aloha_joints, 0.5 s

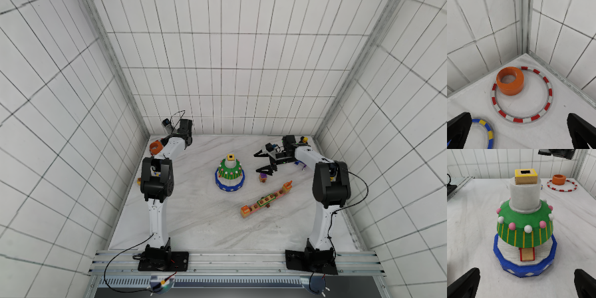R joints 11 120 89 -45 -71 -74, 410 -111 154, 0 95 -32, 100 -1 -1, 92. L joints -7 126 104 -25 -47 -37, 562 361 171, 54 67 -50, 77 -64 -2, 92. Camera -129 61 893, 65 0 -76, 0 -100 0
[-0.119, 2.193, 1.812, -0.443, -0.824, -0.645, 0.99, 0.184, 2.087, 1.552, -0.784, -1.232, -1.296, 0.99]

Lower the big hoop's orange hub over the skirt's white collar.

[-0.023, 2.393, 1.890, -0.322, -0.826, -0.670, 1.00, 0.184, 2.087, 1.552, -0.784, -1.232, -1.296, 1.00]
